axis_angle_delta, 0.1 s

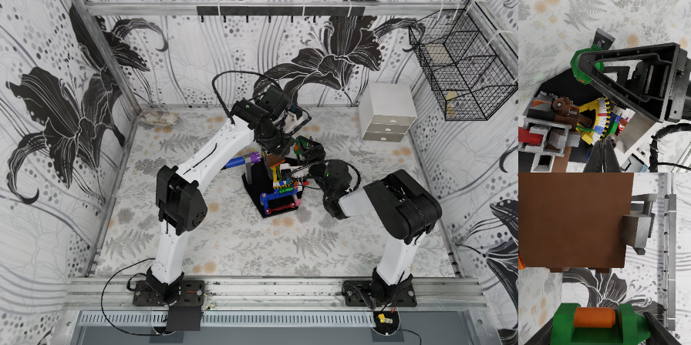R 423 -90 159, 88 47 -1, 1 1 100, 70. L 369 -35 209, 17 -46 -87, -71 -67 22, 0. Camera -125 39 903, 52 1 -86, 0 -100 -1

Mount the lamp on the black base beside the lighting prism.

right position: 0.1 -0.7 -0.1; rotation: 0.50 0.27 -0.82 0.3; gripper: 3.0
left position: 0.0 0.0 0.0; rotation: -0.25 -0.92 0.29 0.1
